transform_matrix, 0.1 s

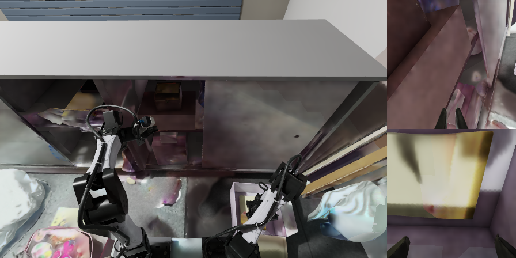R 176 -327 100, 4 6 -100, -99 10 -4, 91. L 441 144 543, 53 -77 -37, -84 -39 -38, 8. Camera -78 -36 1148, 65 1 -76, -1 -100 -2
right matrix: -0.100 -0.994 0.043 0.176 -0.993 0.102 0.062 -0.327 -0.066 -0.036 -0.997 0.100; gripper: 0.091
left matrix: -0.148 -0.837 0.526 0.441 -0.507 -0.393 -0.767 0.144 0.849 -0.381 -0.367 0.543; gripper: 0.008

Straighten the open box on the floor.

right matrix: -0.099 -0.993 0.071 0.201 -0.995 0.099 -0.003 -0.345 -0.004 -0.071 -0.997 0.174; gripper: 0.092
left matrix: -0.148 -0.837 0.526 0.441 -0.507 -0.393 -0.767 0.144 0.849 -0.380 -0.367 0.543; gripper: 0.009
